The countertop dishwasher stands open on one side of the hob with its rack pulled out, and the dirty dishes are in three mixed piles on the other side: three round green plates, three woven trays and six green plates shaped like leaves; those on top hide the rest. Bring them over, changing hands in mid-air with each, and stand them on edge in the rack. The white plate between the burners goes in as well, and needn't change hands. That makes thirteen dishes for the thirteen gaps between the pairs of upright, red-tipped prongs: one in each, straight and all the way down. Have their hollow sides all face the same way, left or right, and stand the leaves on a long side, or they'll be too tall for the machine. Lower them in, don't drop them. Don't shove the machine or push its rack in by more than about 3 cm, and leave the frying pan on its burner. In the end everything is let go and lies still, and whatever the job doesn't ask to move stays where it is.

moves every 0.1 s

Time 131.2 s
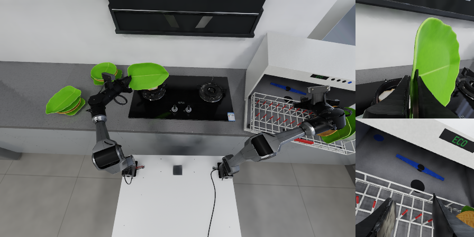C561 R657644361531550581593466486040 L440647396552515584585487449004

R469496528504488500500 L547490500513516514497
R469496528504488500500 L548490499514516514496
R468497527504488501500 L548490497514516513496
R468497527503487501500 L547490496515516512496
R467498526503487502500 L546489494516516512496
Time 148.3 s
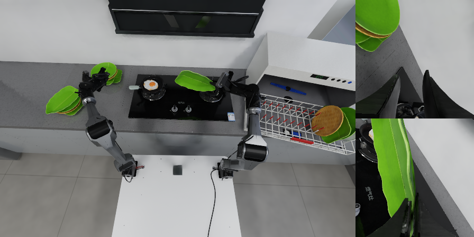C561 R545651392436541565551460576004 L393669423513544589546418533026

L497499499500499503500
L498498499
L498498499
L499498499
L499498499
L499498499
L499498499
L499497499
L499497499
L499498499
L500498499
R515497497501504497498 L488504504499494496500
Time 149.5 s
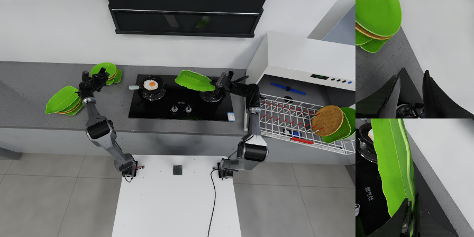C561 R546651392436541565551460576004 L393670423512544589547418534026

R529493493502509494498 L477511509497488492500
R540490489502512492498 L468518513496484488500
R543489485502513491498 L463522515495482486500
R543490484501513491498 L462522512496481486500
R543492483501513491498 L459520508496480486500
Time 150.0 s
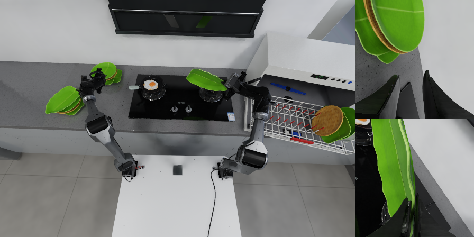C561 R562647388452544576559452565004 L383679428503550586524416548026

R543494483500513492498 L456517504498479486500
R543495483500514492498 L454515503499478487500
R544496483499515492498 L458513509500481489500
R544496483498516492498 L461513515502484492500
R545497482498516492498 L473505511502489497500
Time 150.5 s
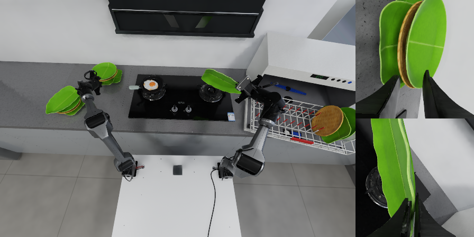C561 R579644381472548583566446553004 L369690432493555583495416555026

R545498482497517492498 L482498505502493500500
R545498481497517493498 L491495499501497501500
R545498481497518493498 L496496496500499502500
R546498480497518494498 L496496496
R546498479497519494498 L496496497
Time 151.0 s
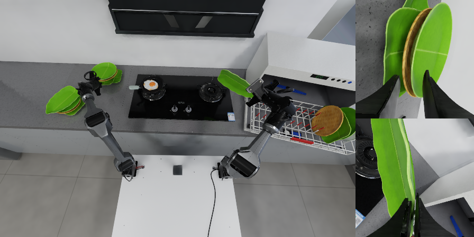C561 R596642373496552585572442539004 L368692433492556583492417555026

R546499478496519495498 L496495497
R546499478496520495498 L495494497
R546498477496520496498 L495494497
R547498476497521496498 L495494497
R547498475497521497498 L496494497
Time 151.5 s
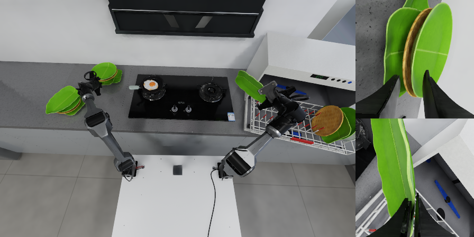C561 R612640363519555582577440522004 L368692433492556582492417555026

R547498475497521497498 L495494497
R547498474497521498498 L496494497
R548498474497521499498 L496494497
R550499474497521500498 L496494497
R551500475497521500498 L495494497
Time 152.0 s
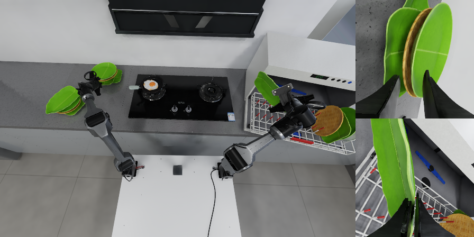C561 R627638353539556573580440503004 L368692433491556582492417555026

R551501474498520501498 L496494497
R551501474499520501498 L496495497
R551501474500520501498 L497494498
R551501474500520501498 L497494498
R553500475501520501498 L497494498
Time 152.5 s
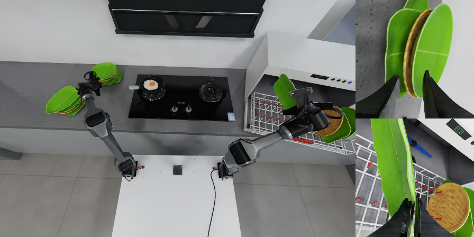C561 R643638344552557563581444484004 L367692433491556582492417556026

R554499475502519501498 L497494498
R555499476503518501498 L497494498
R554499476503518501498 L497494498
R554500478504517500498 L498494498
R553501479505517500498 L498496499
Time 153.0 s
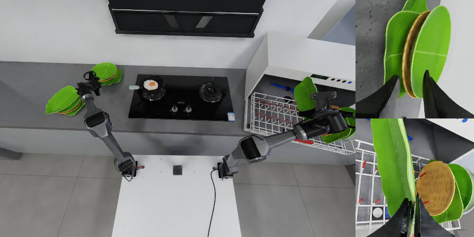C561 R662639337560558555580451464004 L367691432490556582493417555026

R553501480505515500498 L499498500
R552501481505514500498
R551502483505513499498
R546501486506512498498
R534498489504509497498
